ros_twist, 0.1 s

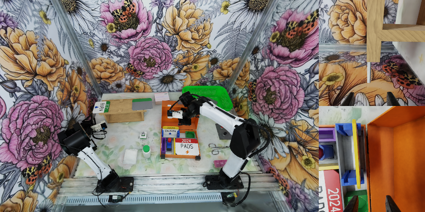R 324 -78 155, 17 30 -94, 98 -11 14, 35. L 390 509 126, 100 2 -3, -3 -3 -100, 41. Camera -155 65 881, 65 -2 -76, -2 -100 0

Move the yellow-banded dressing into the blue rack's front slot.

right_twist: {linear: {x: 0.003, y: 0.000, z: 0.004}, angular: {x: 0.00, y: 0.00, z: 0.00}}
right_gripper: {position: 0.036}
left_twist: {linear: {x: 0.000, y: 0.000, z: 0.000}, angular: {x: 0.00, y: 0.00, z: 0.00}}
left_gripper: {position: 0.042}
